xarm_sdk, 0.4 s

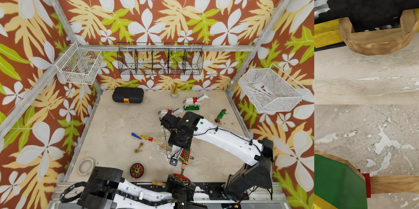R 178 -39 160, -3 5 -100, 36 93 4, 4. L 47 -53 98, 65 -26 -72, 36 93 -1, 77. Camera -50 65 799, 63 0 -78, 0 -100 0
right.set_servo_cartesian([178.5, -39.3, 159.7, 177.7, -2.7, 158.8])
right.set_gripper_position(41)
left.set_servo_cartesian([46.6, -53.1, 98.3, -179.1, 44.1, 159.6])
left.set_gripper_position(703)

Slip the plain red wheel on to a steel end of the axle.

right.set_gripper_position(0)
left.set_servo_cartesian([46.6, -53.2, 100.3, -178.4, 44.3, 159.9])
left.set_gripper_position(324)
